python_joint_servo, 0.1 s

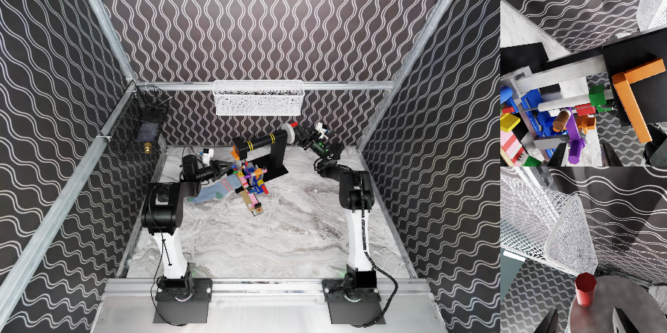R joints 2 145 102 73 -45 102, 621 -166 246, 60 72 35, 34 16 -93, 44. L joints 0 113 59 38 59 -59, 474 162 161, 50 -85 -15, -19 -28 94, 28. Camera -125 62 900, 63 0 -78, 0 -100 0
right.servo_j([0.033, 2.536, 1.779, 1.267, -0.777, 1.780])
right.gripper.move(0.044)
left.servo_j([0.003, 1.981, 1.034, 0.670, 1.028, -1.022])
left.gripper.move(0.028)

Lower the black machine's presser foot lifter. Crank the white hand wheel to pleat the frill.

left.servo_j([0.023, 1.975, 1.032, 0.803, 1.112, -1.349])
